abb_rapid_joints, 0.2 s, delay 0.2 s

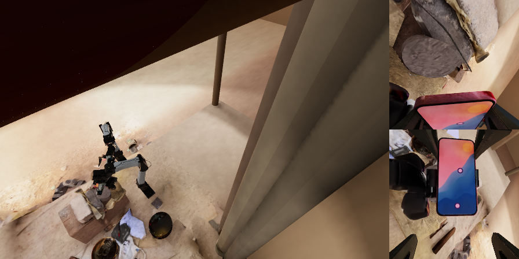R joints 75 59 68 -57 41 -12, 172 -15 450, 77 33 -55, 64 -47 61, 92. L joints -18 74 85 -69 13 -74, 277 100 436, 44 -38 -81, 65 -49 58, 73. Camera 201 1102 1818, -47 -48 -74, -72 70 0
T_ROB_R: MoveAbsJ [74.8,58.8,68.5,-56.6,40.8,-12.1], vmax, fine, tool0;
T_ROB_R: g_MoveTo 92.2;
T_ROB_L: MoveAbsJ [-17.6,73.6,85.5,-68.6,13.4,-74.1], vmax, fine, tool0;
T_ROB_L: g_MoveTo 72.9;

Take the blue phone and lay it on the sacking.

T_ROB_R: MoveAbsJ [72.4,58.4,67.1,-53.2,38.9,-14.5], vmax, fine, tool0;
T_ROB_L: MoveAbsJ [-17.6,73.6,85.6,-68.6,13.3,-74.1], vmax, fine, tool0;
T_ROB_L: g_MoveTo 32.0;
